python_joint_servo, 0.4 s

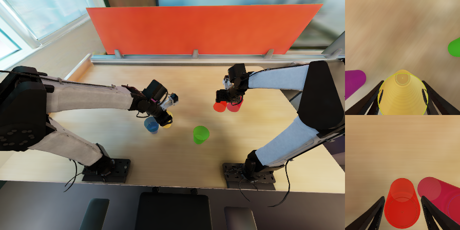R joints 7 97 58 -27 3 6, 379 -273 68, 42 -1 -91, 0 -100 1, 74. L joints -43 89 49 -22 6 11, 248 54 73, 27 -40 -88, -83 -56 0, 74. Camera -86 -1 567, 58 4 -82, 4 -100 -2
right.servo_j([0.124, 1.694, 1.013, -0.467, 0.060, 0.107])
right.gripper.move(0.074)
left.servo_j([-0.744, 1.551, 0.855, -0.386, 0.112, 0.191])
left.gripper.move(0.074)

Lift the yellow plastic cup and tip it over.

right.servo_j([0.115, 1.679, 1.032, -0.497, 0.042, 0.106])
right.gripper.move(0.082)
left.servo_j([-0.730, 1.530, 0.875, -0.419, 0.139, 0.181])
left.gripper.move(0.068)
